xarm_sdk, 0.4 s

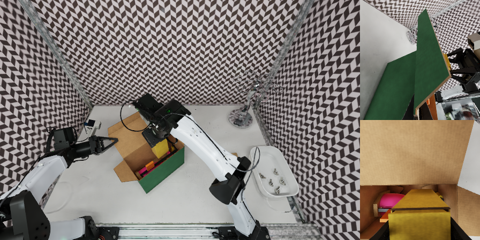R 320 45 254, 34 26 -90, 65 -76 2, 63. L 321 229 216, 40 -91 -14, -36 -29 89, 4. Camera -42 -53 797, 64 0 -77, 0 -100 -1
right.set_servo_cartesian([319.7, 45.4, 254.3, 178.5, -25.4, 41.1])
right.set_gripper_position(588)
left.set_servo_cartesian([321.1, 229.4, 216.4, 99.0, -26.3, 19.7])
left.set_gripper_position(35)

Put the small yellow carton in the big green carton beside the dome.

right.set_servo_cartesian([322.4, 53.2, 248.4, 179.6, -26.5, 40.6])
right.set_gripper_position(537)
left.set_gripper_position(0)
